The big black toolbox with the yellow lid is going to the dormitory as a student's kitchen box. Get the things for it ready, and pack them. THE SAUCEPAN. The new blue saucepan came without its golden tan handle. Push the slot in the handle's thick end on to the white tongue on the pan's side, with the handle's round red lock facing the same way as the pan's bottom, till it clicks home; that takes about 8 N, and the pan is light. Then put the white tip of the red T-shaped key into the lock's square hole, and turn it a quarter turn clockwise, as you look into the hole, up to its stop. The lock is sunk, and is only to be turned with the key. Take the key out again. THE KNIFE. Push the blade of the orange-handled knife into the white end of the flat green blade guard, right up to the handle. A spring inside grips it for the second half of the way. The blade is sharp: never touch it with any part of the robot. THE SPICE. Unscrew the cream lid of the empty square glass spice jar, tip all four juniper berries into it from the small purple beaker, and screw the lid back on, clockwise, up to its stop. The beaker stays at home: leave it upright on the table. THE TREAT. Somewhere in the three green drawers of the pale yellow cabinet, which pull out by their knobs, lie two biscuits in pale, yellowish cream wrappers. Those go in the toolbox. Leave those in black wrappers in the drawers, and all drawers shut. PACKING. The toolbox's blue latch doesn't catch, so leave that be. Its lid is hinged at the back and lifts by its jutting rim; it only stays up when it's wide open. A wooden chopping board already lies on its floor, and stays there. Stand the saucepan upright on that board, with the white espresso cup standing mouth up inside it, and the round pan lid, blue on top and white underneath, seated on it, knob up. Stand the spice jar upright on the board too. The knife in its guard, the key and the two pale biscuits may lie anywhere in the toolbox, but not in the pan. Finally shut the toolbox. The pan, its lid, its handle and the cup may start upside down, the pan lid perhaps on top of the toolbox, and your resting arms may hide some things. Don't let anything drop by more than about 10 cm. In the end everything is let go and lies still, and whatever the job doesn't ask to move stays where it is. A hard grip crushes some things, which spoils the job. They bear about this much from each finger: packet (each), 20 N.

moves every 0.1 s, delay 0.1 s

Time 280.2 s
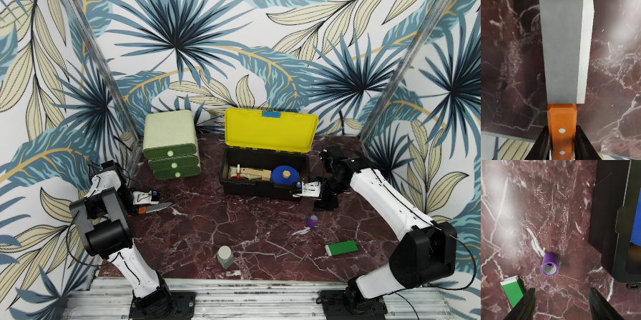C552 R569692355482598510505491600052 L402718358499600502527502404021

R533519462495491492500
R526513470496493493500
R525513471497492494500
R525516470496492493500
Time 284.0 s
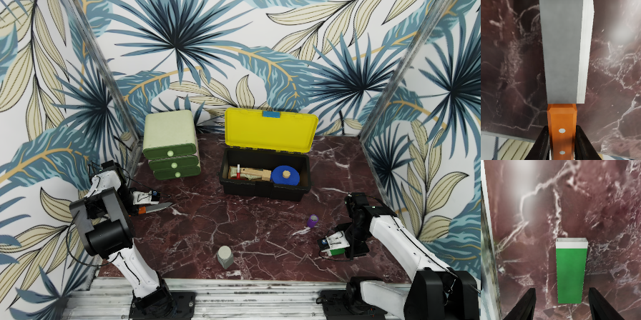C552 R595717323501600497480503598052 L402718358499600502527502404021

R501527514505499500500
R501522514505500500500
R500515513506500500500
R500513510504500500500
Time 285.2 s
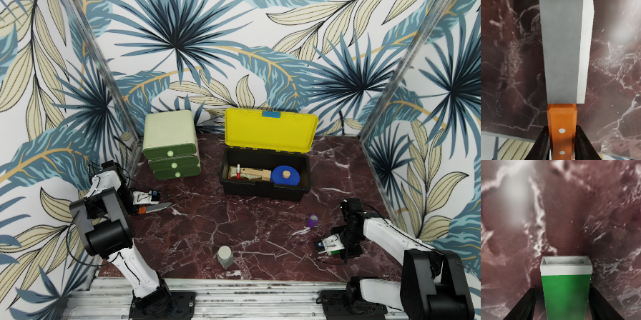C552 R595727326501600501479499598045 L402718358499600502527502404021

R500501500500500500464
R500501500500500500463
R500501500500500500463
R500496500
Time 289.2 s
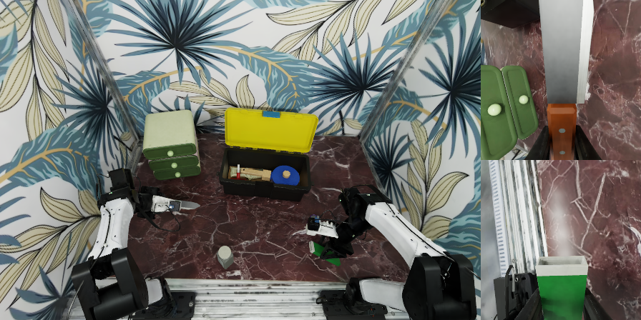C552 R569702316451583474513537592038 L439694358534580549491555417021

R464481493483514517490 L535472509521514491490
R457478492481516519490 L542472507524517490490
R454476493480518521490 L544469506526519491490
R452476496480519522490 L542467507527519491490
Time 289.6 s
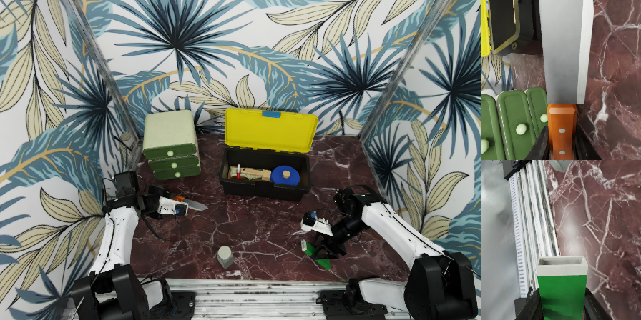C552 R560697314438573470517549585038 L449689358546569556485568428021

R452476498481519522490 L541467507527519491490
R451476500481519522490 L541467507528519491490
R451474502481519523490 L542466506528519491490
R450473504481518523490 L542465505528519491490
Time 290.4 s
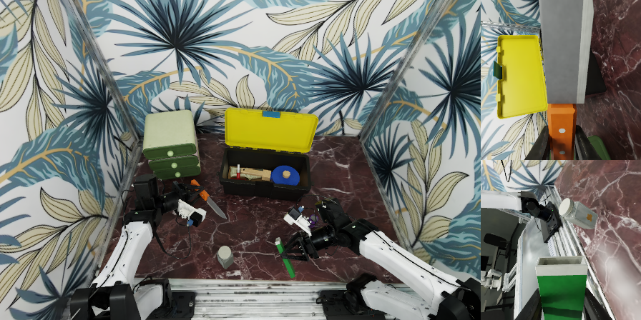C552 R534688311411541478522579558038 L473678359575535557479593470021

R458466515489512521490 L529469503522513491490
R456465516490513521490 L531471503522514490490
R459468516492513519490 L538471500524516490490
R464469517494513518490 L540469499526517489490
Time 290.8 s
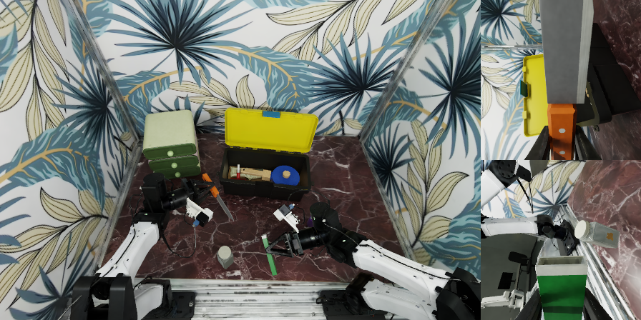C552 R522684313405526482516589542038 L483673360584520551483598489021

R478471515499510515490 L538466499528516489490
R488477511501507512490 L534466499527514489490
R496483507503504509490 L525470498523511491490
R498489503503502507490 L520471497521509491490
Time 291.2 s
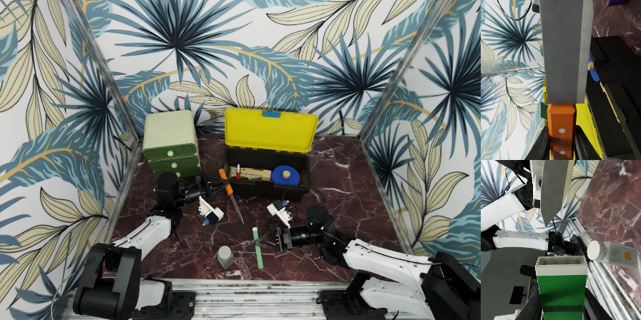C552 R515679317402517489512593536038 L495669361592505539491599509021

R498492501503501506490 L517472496519508492490
R499494500503501505490 L517475497517508493490
R499495499503500504490 L515475497516507494490
R499493499504500504490 L511476499514505494490
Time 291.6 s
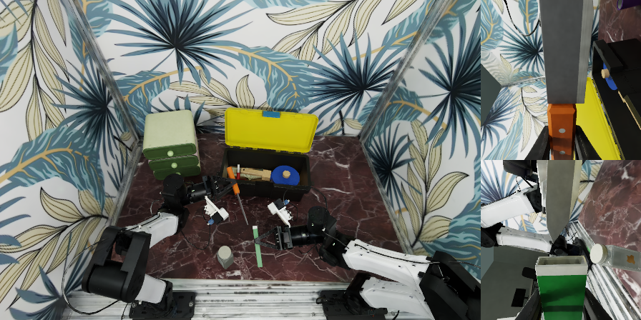C552 R515678317401514491510593535038 L500667361595496531497598521021

R499493500504500503490 L509478499513504494490
R499496500503500502490 L509481499512504495490
L510482499511504495490
L510482499511504495490
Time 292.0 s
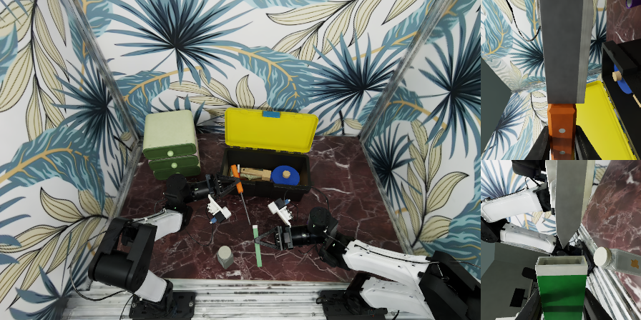C552 R515676317401511491507592538038 L503665361596491526501596528021

L508483499509503496490
L504485499508501496490
L502486499506500497490
L501488500505500497490
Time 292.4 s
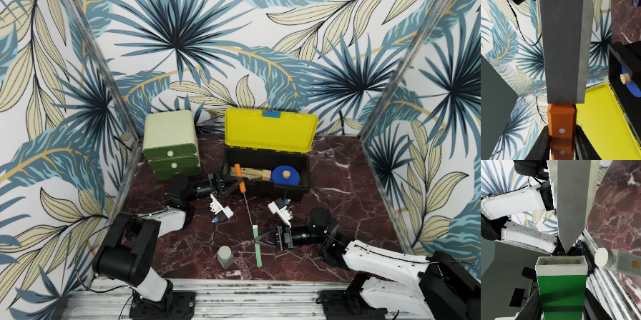C552 R515676317401511491507592538038 L505663360597488522504594533021

L501489500504500497490
L501489500504500497490
L501491500504500498490
L501494501503500499490
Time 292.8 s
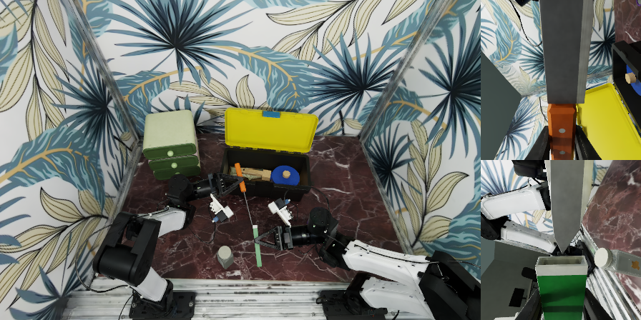C552 R515676317401511491507592539038 L505661360597486521505593535021

L500497501
hold
hold
hold
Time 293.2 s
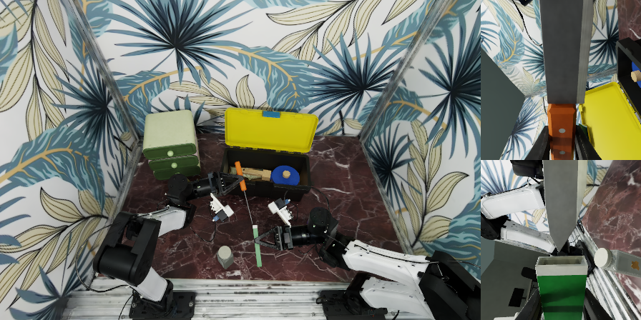C552 R515676317401511491507592539038 L506660360597485521506592538021

hold
hold
hold
hold
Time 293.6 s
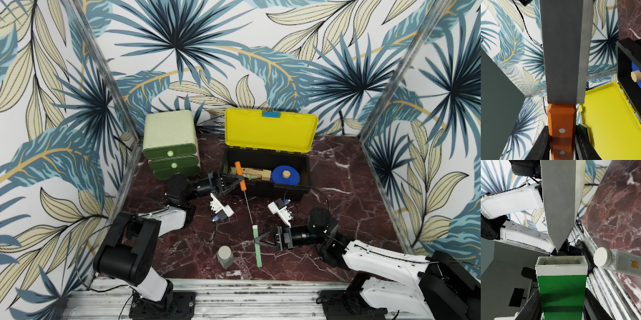C552 R515676317401512491507592538038 L506660360597485521506592537021

L504501501499502501490
L508500501499504501490
L511500501500507502490
L513500500500508502490
L512502499499509503490
L513502498499509503490
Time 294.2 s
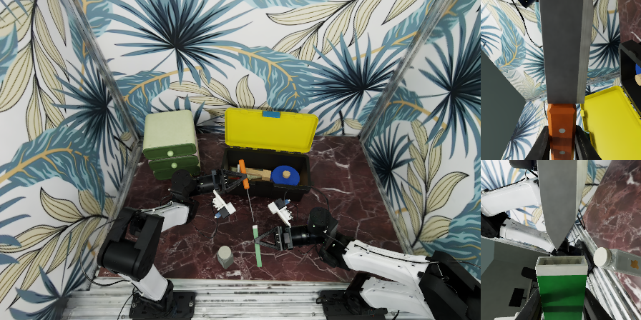C552 R515676317401512491507592538038 L509659361598486516508592538021

L508503497499507503490
L505503497499505502490
L502504497499503502490
L501503498
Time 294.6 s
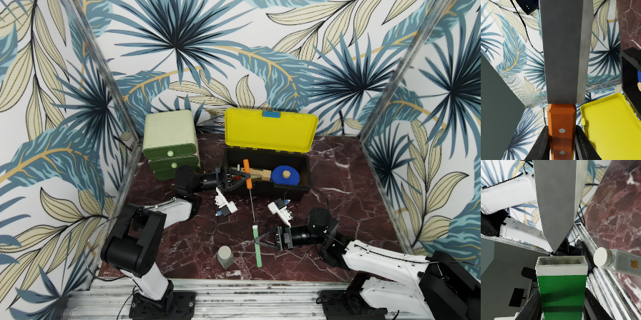C552 R515676317401512491507592538038 L511659361599487510508593537021

L501504495
L502505491
L502504492
L501504493
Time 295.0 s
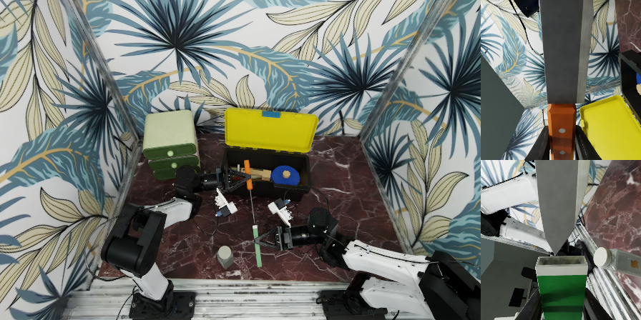C552 R515676317401512491507592538038 L511660361599488509508593536021

L499503494
L500503494
L500503493
L501501494
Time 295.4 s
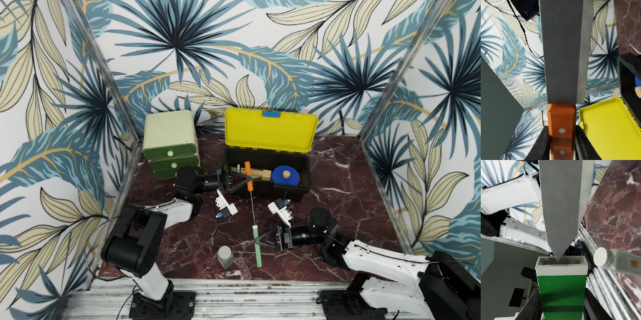C552 R515676317401512491507592538038 L512661360599488508508593536021

L501499495
L501498495
L500499493
L499500492
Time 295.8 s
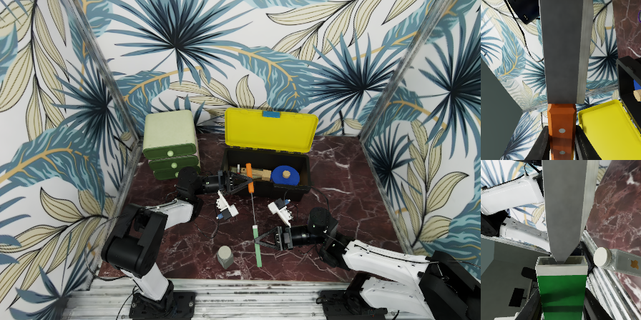C552 R515676317401512491507592538038 L513662359599489507508593535021

L499500491
L499499491
L499498492
L498498492502498499490
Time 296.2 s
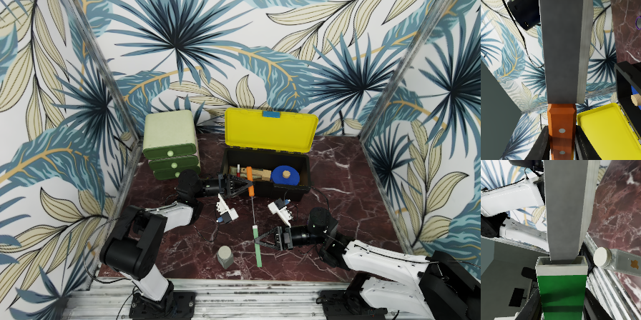C552 R515676317401512491507592538038 L513663356599489507508594534021

L498497495502498499490
L499497496502498499490
L499495497503498499490
L499495497503498499490
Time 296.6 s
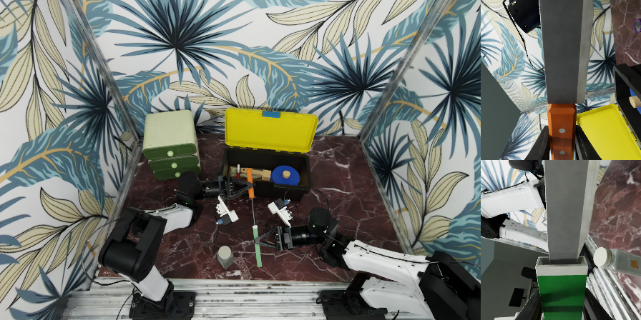C552 R515676317401512491507592538038 L513663355599490507507594534021

L498495498503498499490
L498496498502498499490
L498497499
L499497500
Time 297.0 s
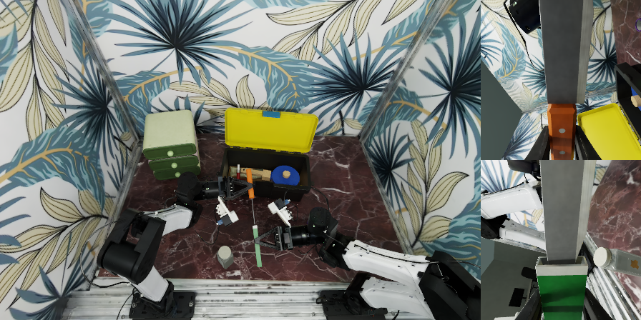C552 R515676317401512491507592538038 L513663355599489508507593535021

L500498500
hold
hold
hold
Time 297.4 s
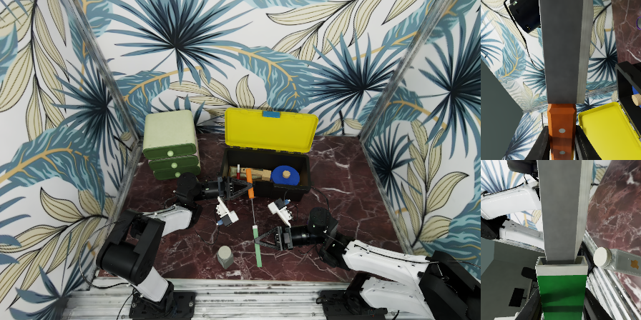C552 R515676317401512491507592538038 L513662354599489508508593536021

hold
L500501496
L501503492
L501504488501500499490
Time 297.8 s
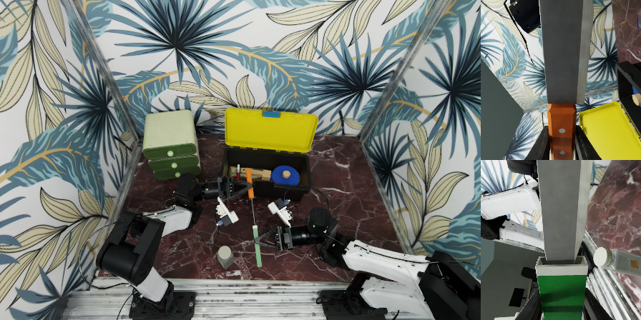C552 R515676317401512491507592538038 L513663354599489509508593536021

L501504487
L500504488
L500502488
R500499501 L501503487
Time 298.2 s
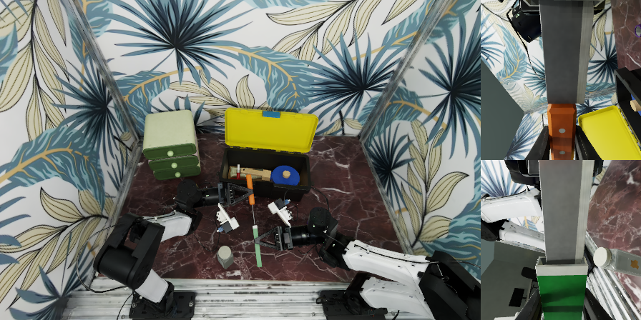C552 R515676317401512491507592538038 L513664349599488509508593536021

R500499502 L501504485
R500498503 L502506485
R500498504 L502506485
R500496506500501501490 L502507482500501500490
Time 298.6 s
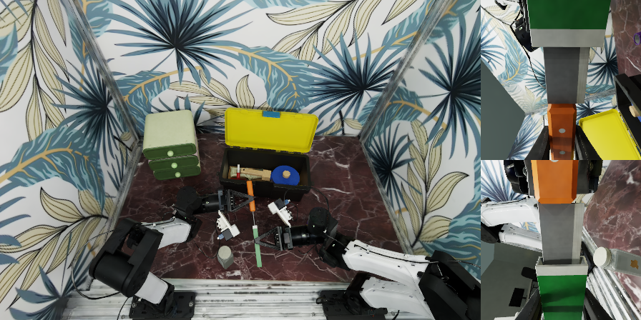C552 R515677317401512491507592538038 L514666344599488509508593536021

R499494507501503502490 L502508480500503500490
R499492511503505502490 L505510475500505501490
R499489515504508503490 L507512470500508501490
R499486519505510504490 L508512466500510502490
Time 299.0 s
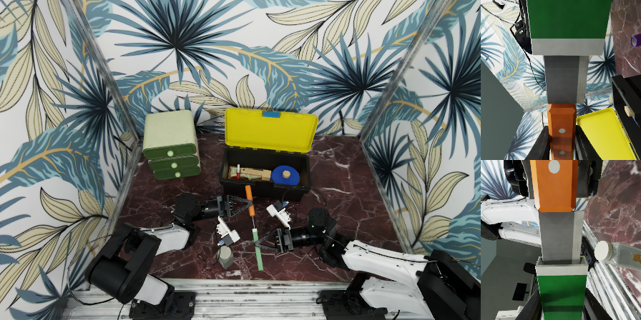C552 R515678314402512486506593537038 L513668342598487513507593535021

R498484522506512504490 L510513463500512502490
R498482525506513505490 L510512464500513503490
R499483522506511504490 L505507476500510502490
R499483519505509504490 L503504482500509502490
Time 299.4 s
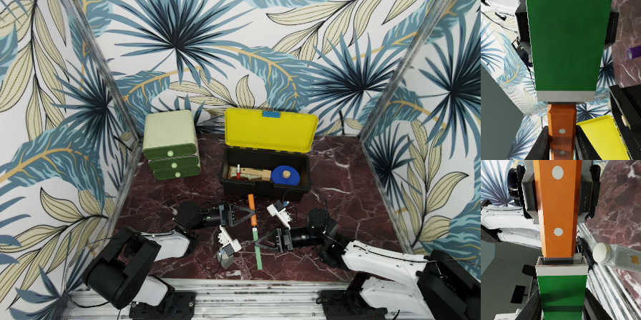C552 R515678316401512489507592538038 L515670335599488510507593535021

R499484517505508504490 L503504486500508501490
R499485516504508504490 L503504486499508502490
R499485516504507504490 L503505487498508502490
R499485516504507504490 L503505487498508502490
R499487512503506503490 L502503490499507501490
R499489510503504503490 L502502493499505501490
R500491508502503502490 L501500496499504500490
R500492505501502502490 L501499499500503500490
R500494503501501501490 L501498501500502500490
R500495501500500501490 L500496504500501499490
R500496500 L500496504
R500496500 L500496504
R500496500 L500496504
R500496500 L500496504
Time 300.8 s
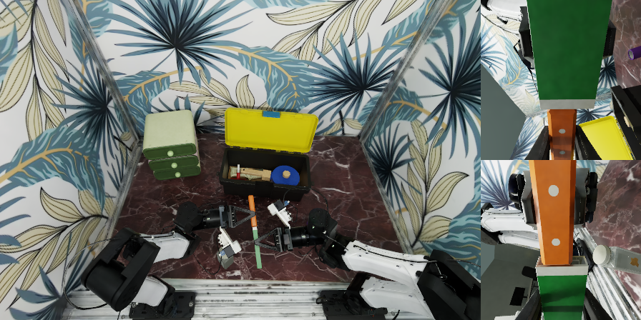C552 R515677316401512490507592538038 L515670335599488510508593537021

R500496500 L500497504
R500497500 L500497503
R500497499 L500498502
R500498499 L500499502
